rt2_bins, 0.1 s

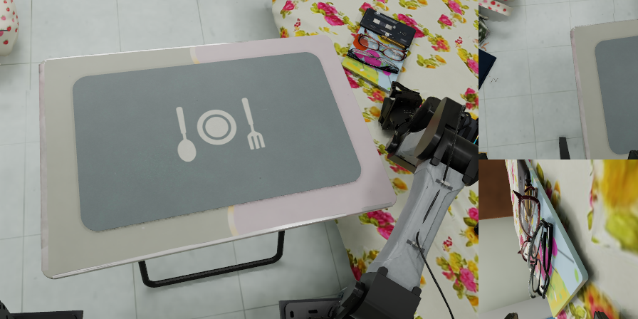R 542 -529 -171, 93 -7 -37, -37 4 -93, 49. L 277 307 305, 48 -1 -88, 3 -100 3, 92. Camera -9 0 714, 38 -13 -92, -5 -99 12

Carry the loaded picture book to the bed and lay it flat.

0 128 129 143 127 132 128 118 128 128 128 128 128 128 0
